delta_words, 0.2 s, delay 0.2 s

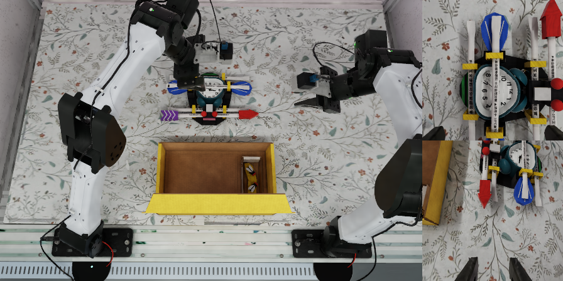R 226 722 351, -69 72 11, -1 -16 99, 32. L -16 732 428, 43 90 4, -2 6 -100, 84. Camera 867, 1 95 31, 100 -1 0

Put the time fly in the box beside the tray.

R left 2 near 3 tipnear 1 tipleft 1 close 1 L left 5 down 23 near 1 tipnear 3 tipleft 2 open 1
